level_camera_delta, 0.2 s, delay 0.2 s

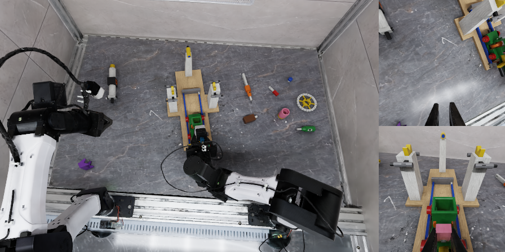R 42 730 240, -11 28 95, 99 -2 12, 17. L -252 633 243, 37 86 36, 92 -28 -28, 13. Camera 829, 1 94 34, 100 -1 0

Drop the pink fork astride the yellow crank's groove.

R502507500500500501486 L500500500500500500499
